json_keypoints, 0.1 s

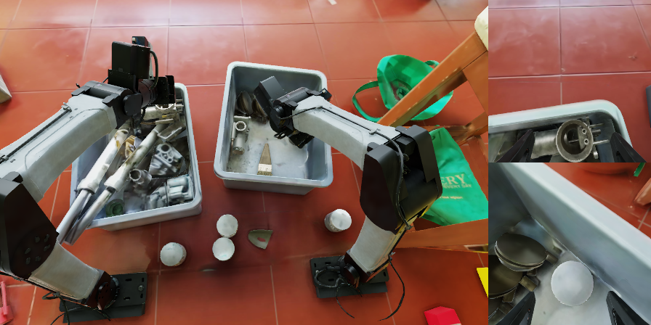R 399 -227 97, 37 -50 -78, -84 -54 -5, 73. L 496 173 175, 72 -5 -69, -6 -100 2, 77. Camera 40 -2 719, 38 -7 -92, -8 -100 5
{"right": {"points": [354.7, -167.8, 190.8, 438.4, -202.2, 99.1, 360.0, -252.7, 94.1]}, "left": {"points": [409.8, 179.2, 258.1, 493.1, 124.5, 175.6, 498.7, 220.9, 173.9]}}

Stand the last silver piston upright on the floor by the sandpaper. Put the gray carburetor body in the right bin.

{"right": {"points": [361.5, -171.2, 177.5, 447.4, -208.4, 88.8, 367.8, -259.1, 83.3]}, "left": {"points": [414.5, 173.8, 245.8, 499.5, 121.3, 163.8, 503.6, 216.9, 162.8]}}
